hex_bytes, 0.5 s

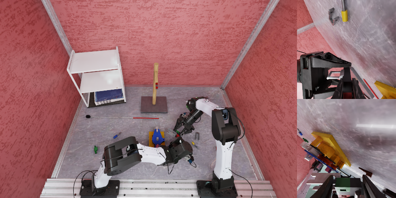R 192 834 414, -61 68 -40, 79 53 -30, 50. L 194 822 362, 38 52 77, -59 77 -23, 14. Camera 901, 1 77 63, 100 -1 0

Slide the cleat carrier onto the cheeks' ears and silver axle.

7FC81D71981980C81778680080E808800800800F5A
